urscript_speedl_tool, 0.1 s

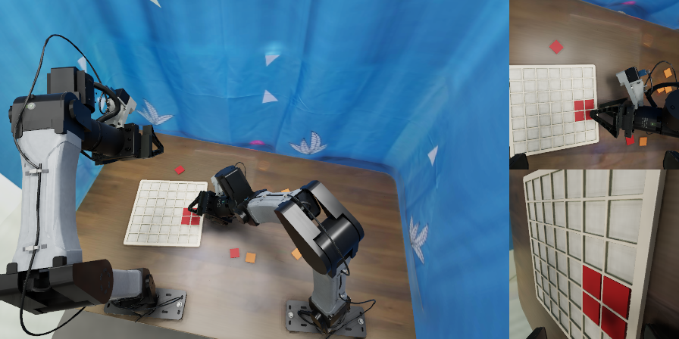R -143 796 368, -75 64 14, 65 76 3, 66. L -240 533 392, 31 86 40, 95 -31 -6, 91. Camera 836, 2 84 55, 100 -2 0

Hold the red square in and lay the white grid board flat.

speedl(in_tool([0.030, -0.004, -0.162, -0.05, -0.04, 0.04]), a=5) # right
rq_move(72) # right
speedl(in_tool([0.000, 0.000, 0.000, 0.00, 0.00, 0.00]), a=5) # left
rq_move(1) # left
